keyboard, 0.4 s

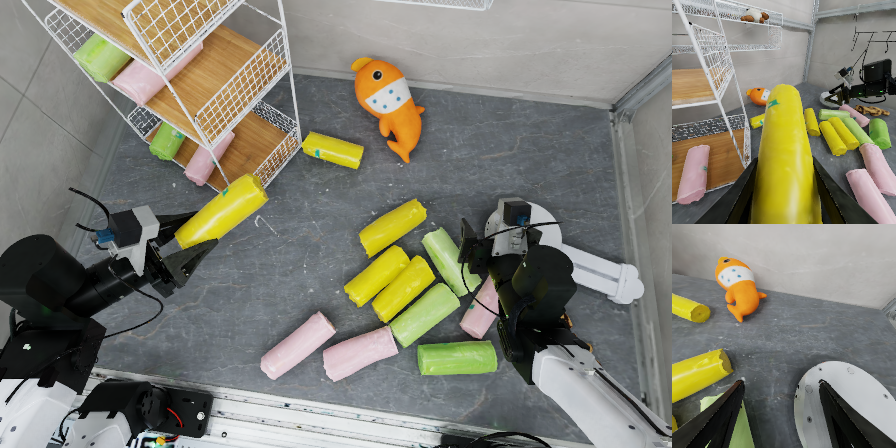R 273 629 211, -2 45 89, 100 -5 5, 76. L -197 503 157, 79 19 59, 60 -2 -80, 46. Camera 723, 0 95 32, 100 0 0

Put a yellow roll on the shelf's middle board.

R> a88 r18 w41 k2 q22 l4 x1 L> a67 r41 w14 i4 q12 l1 x4
